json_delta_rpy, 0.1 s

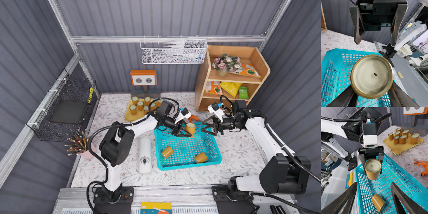R 267 -162 237, 14 91 -40, 83 -33 -46, 72. L 262 -93 188, -37 -89 -26, -86 22 46, 49. Camera -123 60 873, 63 0 -77, -2 -100 -1

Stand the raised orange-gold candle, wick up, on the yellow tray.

{"right": {"position": {"x": 0.2, "y": 1.0, "z": -1.4}, "rotation": {"roll": -0.8, "pitch": 1.6, "yaw": -0.3}}, "left": {"position": {"x": 6.6, "y": 3.4, "z": -2.0}, "rotation": {"roll": 0.5, "pitch": -0.7, "yaw": 1.5}, "grip": 0.07}}
